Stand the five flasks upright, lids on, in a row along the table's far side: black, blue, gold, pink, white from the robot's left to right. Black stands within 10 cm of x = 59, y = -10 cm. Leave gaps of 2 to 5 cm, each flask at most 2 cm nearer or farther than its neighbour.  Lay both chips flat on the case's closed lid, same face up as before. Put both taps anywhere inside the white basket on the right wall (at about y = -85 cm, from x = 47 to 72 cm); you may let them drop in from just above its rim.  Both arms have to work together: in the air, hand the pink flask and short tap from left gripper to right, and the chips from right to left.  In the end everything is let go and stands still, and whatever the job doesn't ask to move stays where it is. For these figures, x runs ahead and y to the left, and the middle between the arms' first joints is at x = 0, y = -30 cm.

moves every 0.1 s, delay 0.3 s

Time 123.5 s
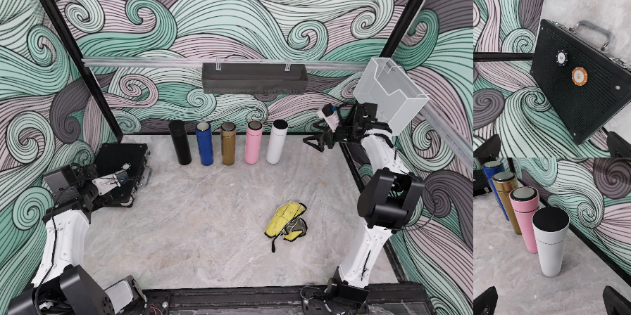C551 R573647403425544550556500583098 L389659356482558579531580448098

hold
hold
hold
hold
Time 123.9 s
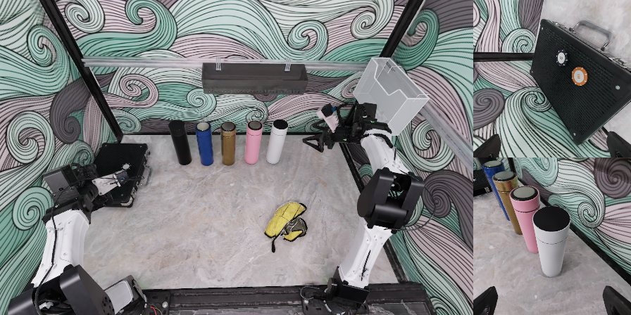C551 R572648403425544550555501583098 L389659356482558579531580448098

done
